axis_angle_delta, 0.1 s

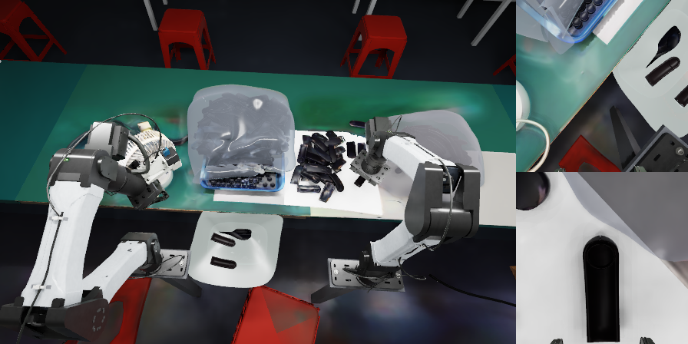R 306 -333 55, 17 -14 -98, -64 -77 0, 46. L 137 260 212, 26 -31 -91, -75 -66 0, 41. Camera -154 9 842, 50 1 -87, 5 -100 2

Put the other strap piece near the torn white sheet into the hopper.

right position: 0.5 -0.4 -2.1; rotation: 0.30 0.69 0.66 1.6; gripper: 4.7
left position: 0.0 0.0 0.0; rotation: -0.58 0.27 0.77 0.1; gripper: 4.1
